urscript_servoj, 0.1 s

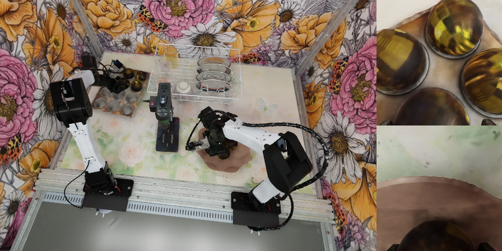R joints 42 94 58 -50 -2 -69, 208 -108 44, 2 7 -100, 93 36 4, 63. L joints 19 128 91 -26 38 49, 515 372 48, 54 -47 -70, -64 -76 1, 68. Camera -133 -23 895, 46 3 -89, 10 -99 2
servoj([0.7373, 1.6464, 1.0102, -0.8740, -0.0432, -1.1998]) # right
rq_move(83) # right
servoj([0.3234, 2.2365, 1.5937, -0.4545, 0.6669, 0.8556]) # left
rq_move(68) # left

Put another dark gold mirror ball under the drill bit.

servoj([0.7416, 1.6499, 1.0076, -0.8923, -0.0342, -1.2078]) # right
rq_move(97) # right
servoj([0.3241, 2.2376, 1.5994, -0.4582, 0.6615, 0.8578]) # left
